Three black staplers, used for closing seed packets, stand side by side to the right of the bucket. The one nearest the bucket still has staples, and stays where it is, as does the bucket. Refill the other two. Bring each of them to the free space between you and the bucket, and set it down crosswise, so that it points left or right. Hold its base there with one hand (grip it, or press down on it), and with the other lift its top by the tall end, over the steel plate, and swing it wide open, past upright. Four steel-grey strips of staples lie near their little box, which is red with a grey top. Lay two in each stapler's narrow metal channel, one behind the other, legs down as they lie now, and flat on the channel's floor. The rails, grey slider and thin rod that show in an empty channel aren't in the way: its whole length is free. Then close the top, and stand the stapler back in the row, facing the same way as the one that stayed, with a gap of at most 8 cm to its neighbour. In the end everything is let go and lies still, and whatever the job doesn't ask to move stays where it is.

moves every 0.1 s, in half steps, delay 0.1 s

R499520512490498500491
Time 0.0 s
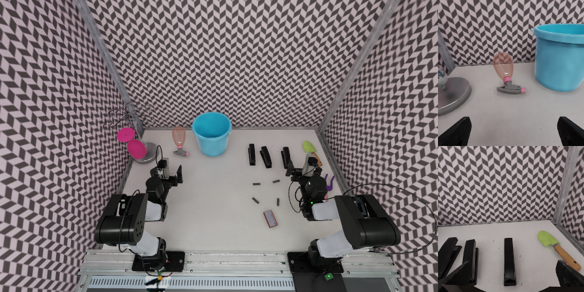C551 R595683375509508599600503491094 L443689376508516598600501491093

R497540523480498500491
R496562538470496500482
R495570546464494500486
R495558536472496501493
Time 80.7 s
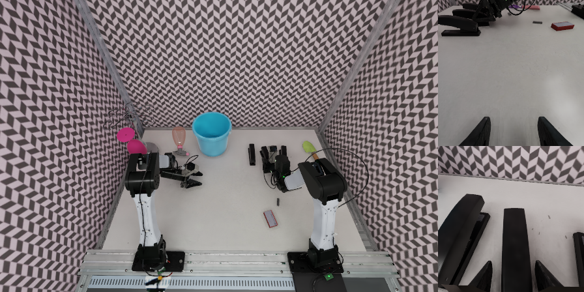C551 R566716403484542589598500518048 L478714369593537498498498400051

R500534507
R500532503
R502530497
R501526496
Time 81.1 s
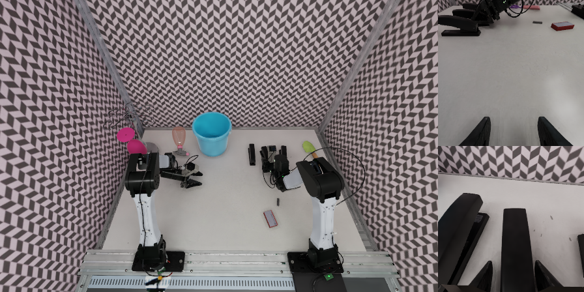C551 R566717405484542589598500518047 L478714369593537498498498400051

R501524496
R501524496
R501526496
R502524497
R501516498
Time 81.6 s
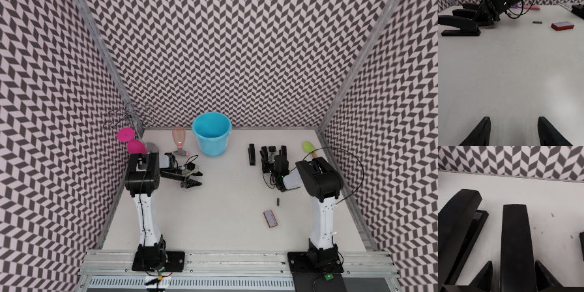C551 R566719405484543589598500518047 L478714369593537498498498400051

R500504500
hold
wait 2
R501504498500500500493
R501506498500500500492
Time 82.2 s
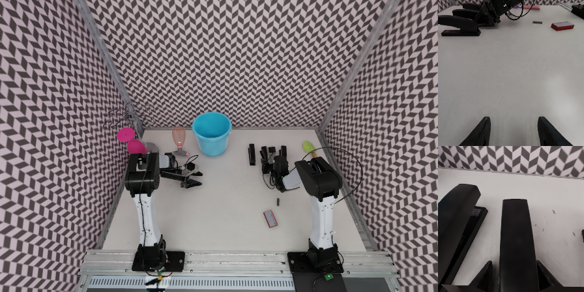C551 R566720405484544589598500518046 L478714369593537498498498400051

R500506497500500500476
R500504497500500500479
R500504497500500500489
R501504498500500500489
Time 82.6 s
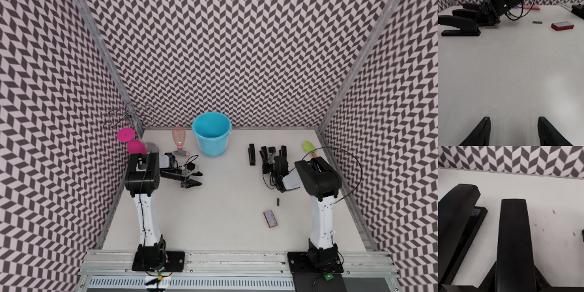C551 R566720405484543589598500518031 L478714369593537498498498400051

R501504498500500500489
R500480490
R502454481
R503442454497498500490
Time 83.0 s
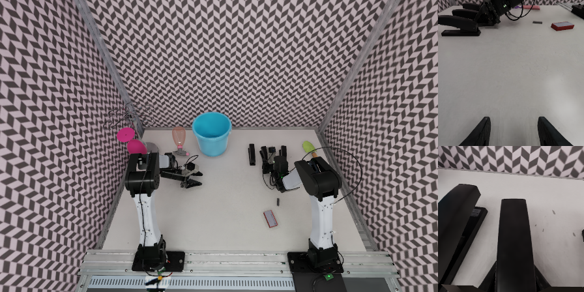C551 R566720404484544589598500518031 L478714369593537498498498400051

R504432432500496500490
R501428430504494501490
R495438428509490502490
R488452423510488503490
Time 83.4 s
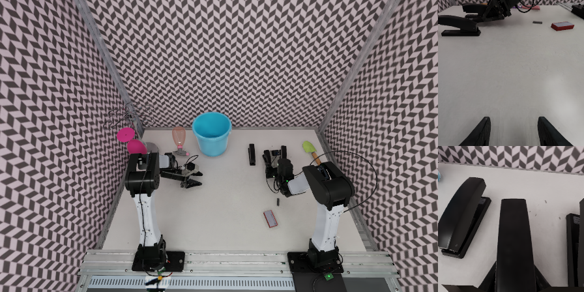C551 R568716393484548586598500518031 L478714369593537498498498400051

R486460416510486503490
R486456449514490505490
R474444458518488506490
R463438459521486506490
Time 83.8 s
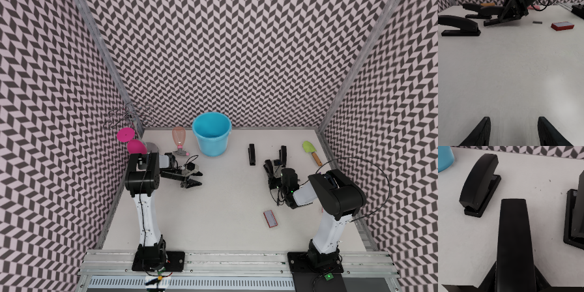C551 R568718379480552583597500523031 L478714369593537498498498400051

R447442457520472507490
R437448467518460506490
R426452488517452508490
R412452496517446508490
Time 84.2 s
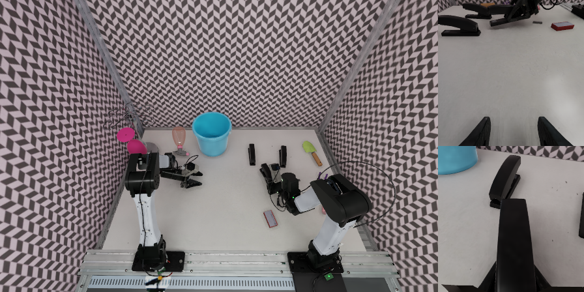C551 R562716372470551581594501535031 L478714369593537498498498400051

R400454499517442508490
R392456503515440507490
R390468502511438506490
R394480494506438505490
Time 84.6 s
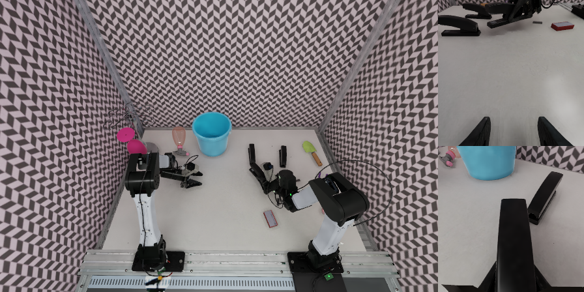C551 R549712373448546572582501558031 L478714369593537498498498400051

R395484490505438504490
R395486485503438502490
R398484482502438504490
R401486482502438504490
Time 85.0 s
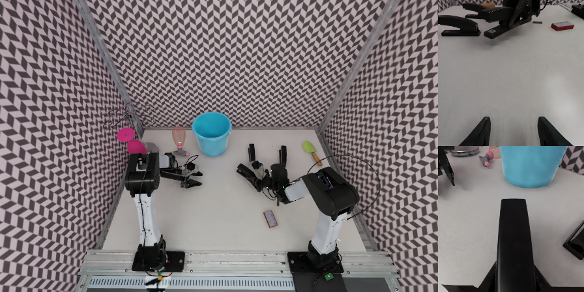C551 R534712373430545556563501578031 L478714369593537498498498400051

R405488480502438504490
R407492477500438503490
R408492472499438504490
R408492469498436503490
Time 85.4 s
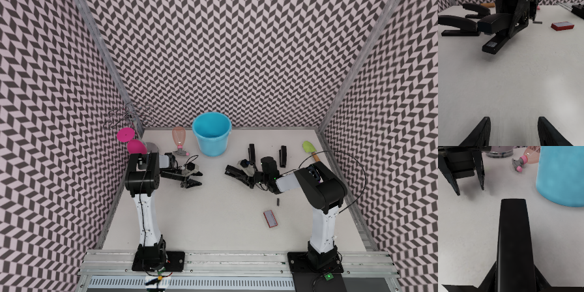C551 R520712374418544535539500592031 L478714369593537498498498400051

R413498469498438503490
R424502467496442502490
R447504464495454504490
R467512464493468502490
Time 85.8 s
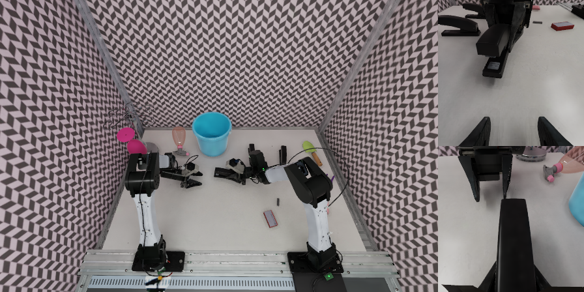C551 R507713374411544513514499599031 L478714369593537498498498400051

R478514466492478504490
R479514474495486504490
R482502481496488505490
R483494487500490507490
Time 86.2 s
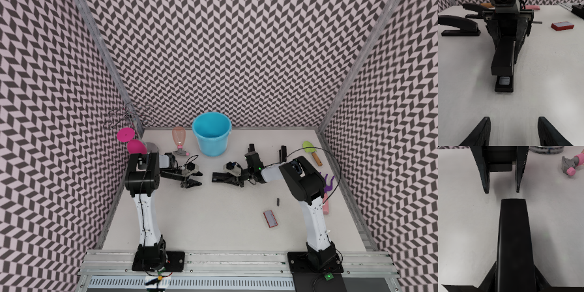C551 R505719371411546505507502600031 L478714369593537498498498400051

R483490492501492508490
R485496491500492507490
R485500491498492506490
R486506489496492505490
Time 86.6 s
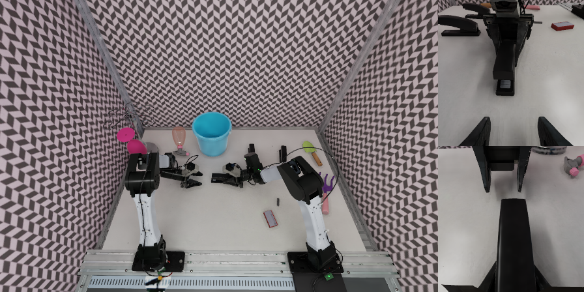C551 R504720372411545505505500600031 L478714369593537498498498400051

R489506489496494505490
R491504486496494502490
R494504485494496501490
R494504485493496500490
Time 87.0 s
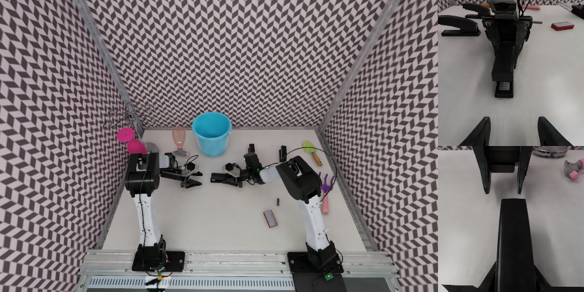C551 R503720372410543504504499600031 L478714369593537498498498400051

R494504485493496500490
R494504485494496501490
R494504485494496501490
R495504486494496501490
R497504488496496499490
R500504490
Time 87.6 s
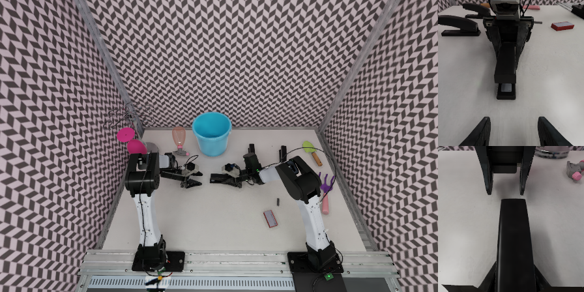C551 R503720371410543503503499600031 L478714369593537498498498400051

R500504493
R502504494
R502504497
R502504497
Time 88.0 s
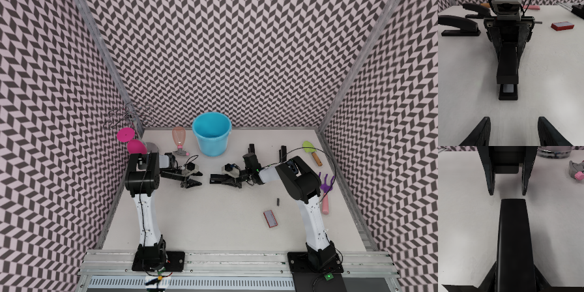C551 R502720371410543502502500600031 L478714369593537498498498400051

R502504497
R501504498
R501504498
R501504498
R501504498
R501504498
hold
R503504500
hold
R501504498498502499530
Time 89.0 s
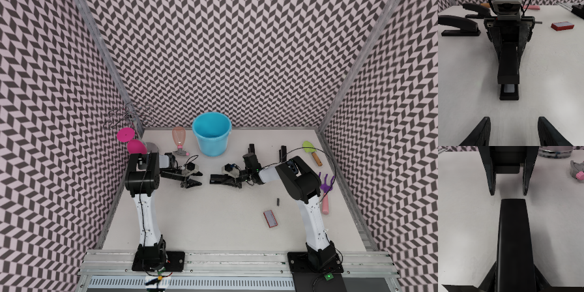C551 R502720370410543501502501600031 L478714369593537498498498400051

R501504498498502499530
R503502500498502499521
R504502505
R504504505
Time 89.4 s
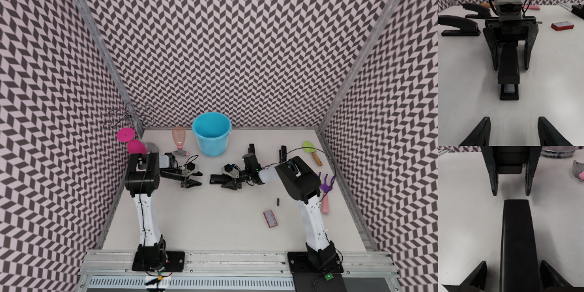C551 R502720369409542500501502600060 L478714369593537498498498400051

R504504505
R505472506
R505444506499504494500
R505440506500504493500
R500418507503502492500 L522508504
R489400514510500497500 L541514506
R485398519514498501500 L540516508
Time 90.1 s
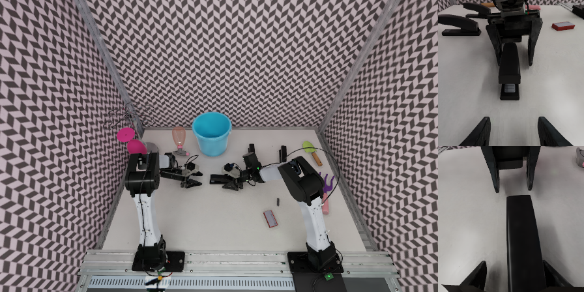C551 R504719368413549499503509600060 L478715369593538498499497400051

R467406520519498502500 L543514510
R459426517517498501500 L535510517
R455440516514496501500 L532510517
R459442517515498504500 L529508515
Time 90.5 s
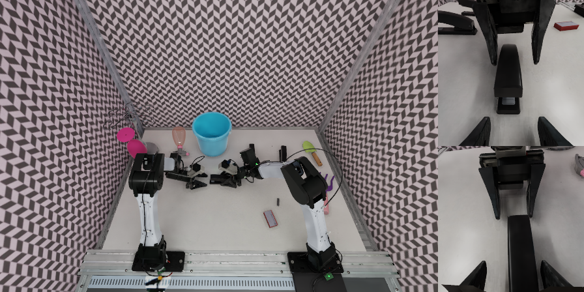C551 R501713368415552498503508600060 L485717369593538497498496400051

R466450522515500504494 L524508511503498500494
R473462519512500504494 L520508510503498500494
R473466519512500504500 L518510509
R470468520511500506500 L520510507
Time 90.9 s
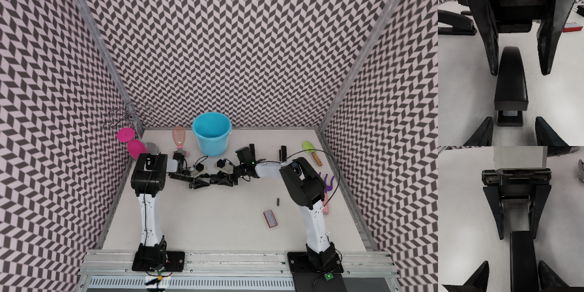C551 R497711368416554499502506600055 L488718369593538497499495400046

R471474518509500504500 L521510506
R472476516509500504500 L518512506
R478472519509500504500 L512510507
R483468519510500507500 L507508508
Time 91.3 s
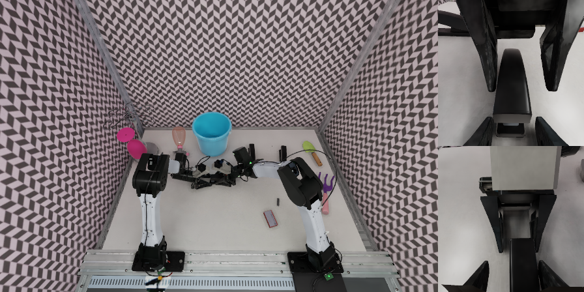C551 R495712368417555499502505600055 L490719369593537497499495400046

R484466521510500507500 L504510505
R485464519510500507500 L503510502
R485464519511500509500 L504510501
R485464519511500509500 L503510500
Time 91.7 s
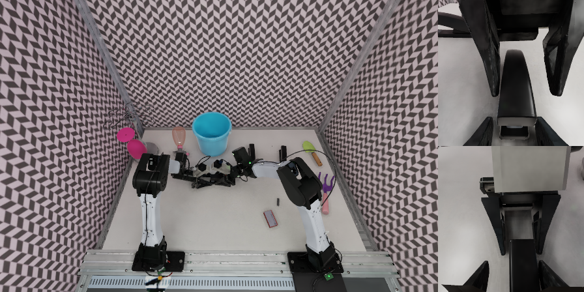C551 R494712368417556499502506600055 L491719370593537498499497400046

R487468517508500509500 L500508500
R489472514507500508500 L498506499
R492480507506500505500
R496488502
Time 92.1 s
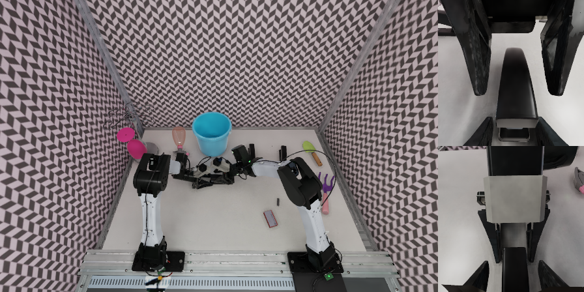C551 R493709370416554501503503600055 L491720370593538498499497400046

R498492499
R498494499
R500494497
R500494497
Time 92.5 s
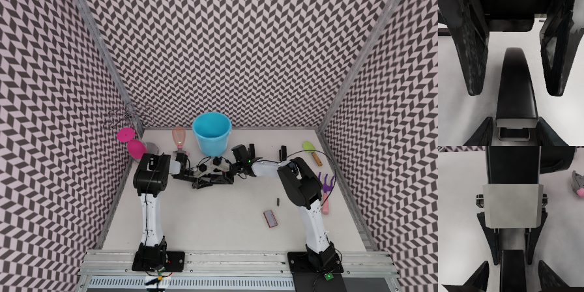C551 R492709371415553501502502600055 L491720370593538498499497400046

R501494498
R501494498
R501496498
R501496498
R501496498
R501496498
R501496498
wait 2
R502504497
